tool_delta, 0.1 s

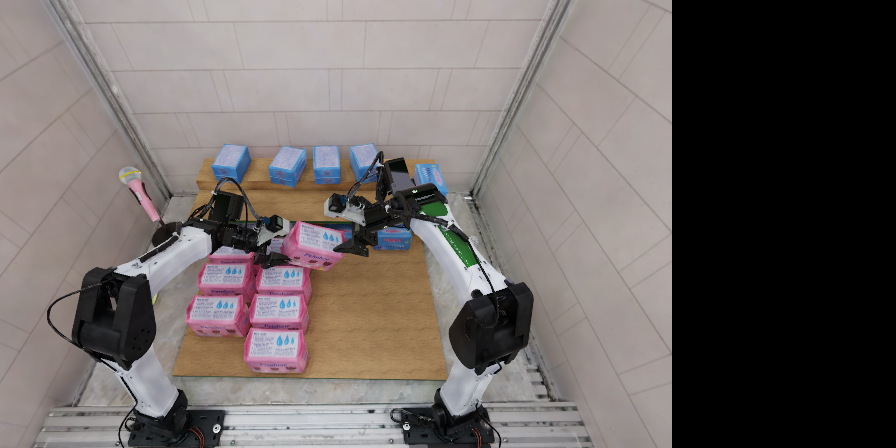R 2 592 467, -79 60 13, -2 19 -98, 93. L -120 672 476, 90 43 7, -2 -14 99, 67. Camera 860, -1 77 64, 100 1 0

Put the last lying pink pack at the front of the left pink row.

R498505507495499502500 L490501498501496503459
